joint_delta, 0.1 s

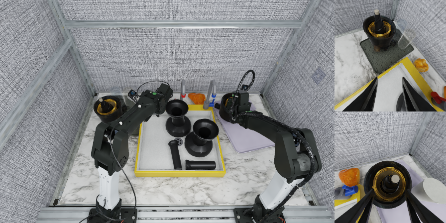R joints 9 101 67 1 26 15, 503 -298 166, 81 -32 -50, -36 -93 2, 64. L joints -28 113 101 -62 -44 -81, 435 206 190, 51 52 -69, 81 -56 17, 49. Camera -132 76 862, 64 0 -77, 0 -100 0

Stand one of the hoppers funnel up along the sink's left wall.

R500500500500500500501 L462449509453577474501
